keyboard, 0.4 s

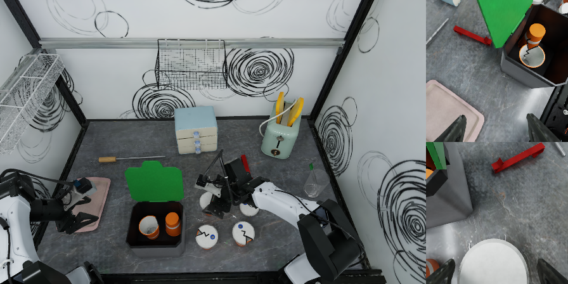R -4 807 398, -63 75 19, 26 -2 97, 89. L -365 700 311, 53 77 36, 56 0 -83, 67. Camera 895, 1 77 63, 100 -1 0

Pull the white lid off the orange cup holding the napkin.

R> r1
